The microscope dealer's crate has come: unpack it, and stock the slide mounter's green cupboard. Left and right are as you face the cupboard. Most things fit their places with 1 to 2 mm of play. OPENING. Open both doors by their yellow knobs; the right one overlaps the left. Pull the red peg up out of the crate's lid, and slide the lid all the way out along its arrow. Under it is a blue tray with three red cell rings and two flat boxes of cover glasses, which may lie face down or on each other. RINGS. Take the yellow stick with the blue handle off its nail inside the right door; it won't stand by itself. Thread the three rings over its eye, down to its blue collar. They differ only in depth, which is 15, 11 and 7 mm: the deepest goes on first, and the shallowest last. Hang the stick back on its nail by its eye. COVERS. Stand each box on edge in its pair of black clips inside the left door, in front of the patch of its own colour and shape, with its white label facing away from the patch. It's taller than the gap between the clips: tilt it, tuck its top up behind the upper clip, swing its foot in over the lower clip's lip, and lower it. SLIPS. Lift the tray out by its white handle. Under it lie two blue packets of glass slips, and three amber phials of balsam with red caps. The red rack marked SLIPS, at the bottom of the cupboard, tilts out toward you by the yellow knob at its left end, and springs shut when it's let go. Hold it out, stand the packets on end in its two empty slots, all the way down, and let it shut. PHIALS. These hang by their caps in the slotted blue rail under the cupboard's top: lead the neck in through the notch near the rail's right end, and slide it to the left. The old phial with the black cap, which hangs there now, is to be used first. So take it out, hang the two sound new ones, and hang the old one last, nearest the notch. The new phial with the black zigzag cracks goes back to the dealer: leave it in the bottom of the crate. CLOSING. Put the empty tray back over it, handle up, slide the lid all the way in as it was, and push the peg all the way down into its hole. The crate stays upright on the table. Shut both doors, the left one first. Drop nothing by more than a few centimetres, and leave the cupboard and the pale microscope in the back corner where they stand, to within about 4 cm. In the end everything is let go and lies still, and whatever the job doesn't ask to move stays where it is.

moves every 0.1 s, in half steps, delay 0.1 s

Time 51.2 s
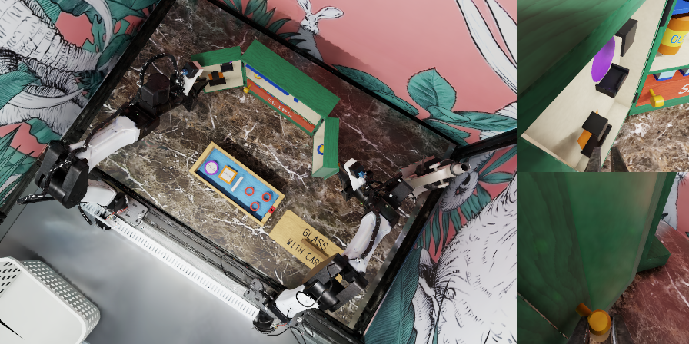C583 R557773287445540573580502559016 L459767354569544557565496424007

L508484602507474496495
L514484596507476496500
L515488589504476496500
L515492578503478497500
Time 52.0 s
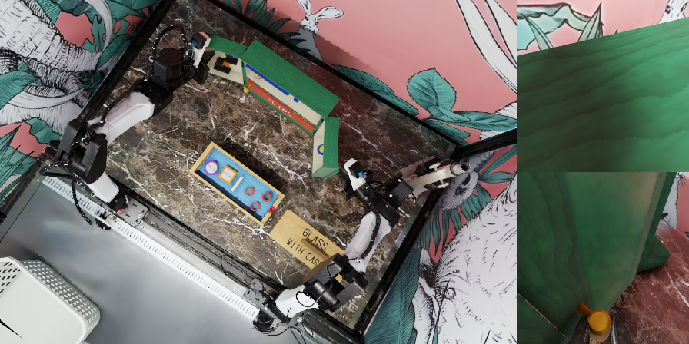C583 R557773287445540573580502559016 L465765374562542566574497433000

L503504534501484501500
L497504525503486500500
L500504523503488500500
L499504524503488500500
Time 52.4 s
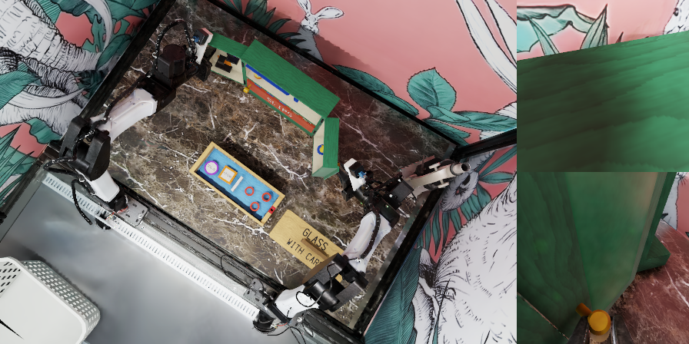C583 R557773287445540573580502559016 L466765376561542567575497434000

L500504523503488500500
L497502520501488499500
L494500517501490499500
L494498517503492500500
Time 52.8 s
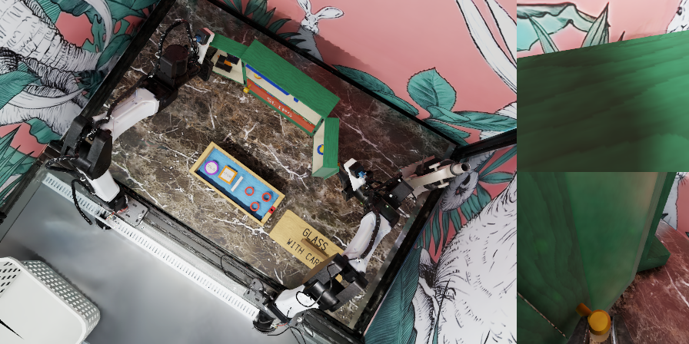C583 R557773287445540573580502559016 L467766377560542568576497435000

L494498517503492500500
L494498517504494499500
L494498517504494499500
L494498517504494499500
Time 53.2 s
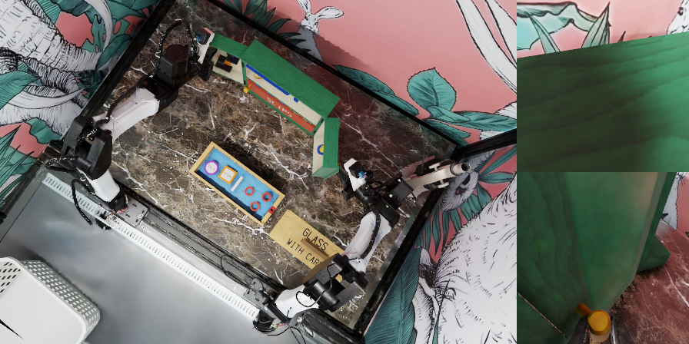C583 R557773287445540573580502559016 L467766377559543568577496436000

L494498517504494499500
L494498517504494499500
L494498517504494499500
L494498517504494499500
L480486491504494499500
L466474469504496499500
L455466449504496499500
L477460426507508496514
L507460417508516492507
L527476417506522492500
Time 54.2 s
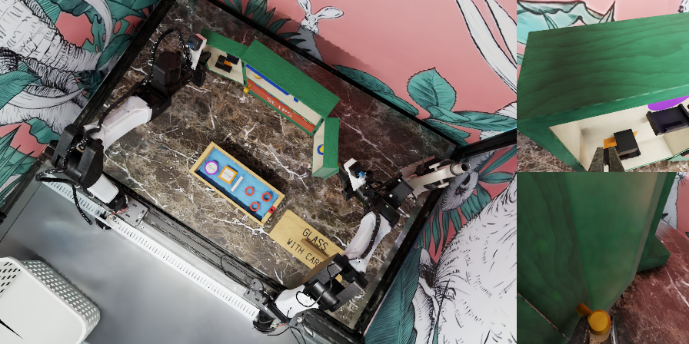C583 R557773287445540573580502559016 L461762370558541571578497438009

L551494415504528490500
L562496418506530489505
L568494421509532486505
L571492421507534484507
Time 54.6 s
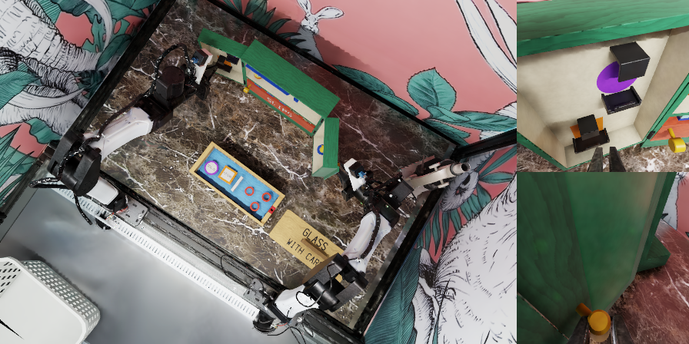C583 R557773287445540573580502559016 L469765359566539564571496430008

L572492422509534483500
L571496424507534484500
L572506422506534486505
L574514421504536487505
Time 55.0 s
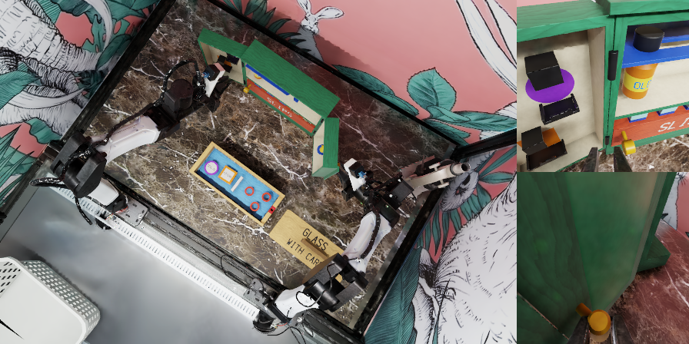C583 R557773287445540573580502559016 L478764350575533557562495422013

L571516421503534489500
L569514419504534487500
L568512418504534487500
L567512419504534487500
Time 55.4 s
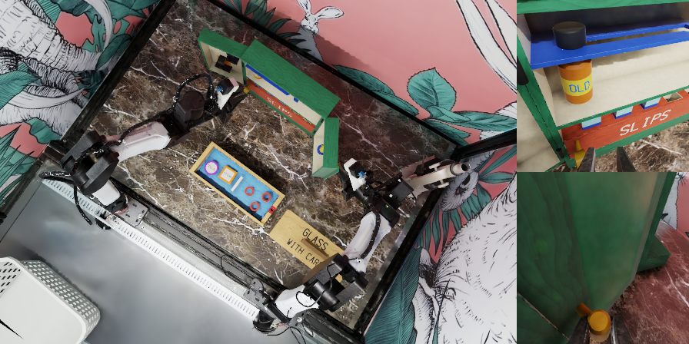C583 R557773287445540573580502559016 L490767339584528546549494413017

L567512419504536487509
L568510418504536487509
L567504419504536487500
L569498419506536486505
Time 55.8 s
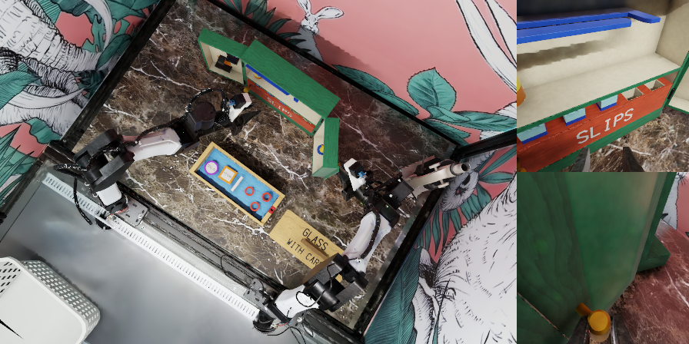C583 R557773287445540573580502559016 L500772329591525534537493407025

L572490419509536483505
L571490421509534483500
L569492419507536484505
L568492418507536484500
